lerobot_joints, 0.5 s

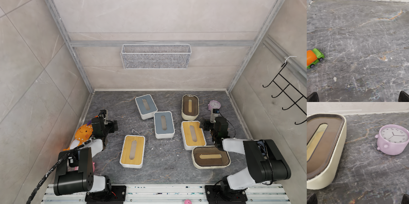R joints 4 88 27 35 6 4, 397 -296 96, 90 -5 -44, -7 -100 -3, 94. L joints 8 81 28 21 3 2, 377 347 98, 84 7 -54, 9 -100 1, 88. Camera -121 62 881, 65 0 -76, 0 -100 0
{"right_j1.pos": 4.3, "right_j2.pos": 88.0, "right_j3.pos": 26.7, "right_j4.pos": 35.0, "right_j5.pos": 6.1, "right_j6.pos": 4.2, "right_grip.pos": 100, "left_j1.pos": 7.9, "left_j2.pos": 80.8, "left_j3.pos": 28.1, "left_j4.pos": 20.5, "left_j5.pos": 2.5, "left_j6.pos": 2.4, "left_grip.pos": 93}

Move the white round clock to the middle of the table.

{"right_j1.pos": 4.1, "right_j2.pos": 98.3, "right_j3.pos": 57.2, "right_j4.pos": -4.3, "right_j5.pos": 17.4, "right_j6.pos": 17.3, "right_grip.pos": 100, "left_j1.pos": 18.0, "left_j2.pos": 93.4, "left_j3.pos": 64.9, "left_j4.pos": -28.9, "left_j5.pos": 15.0, "left_j6.pos": 25.2, "left_grip.pos": 77}
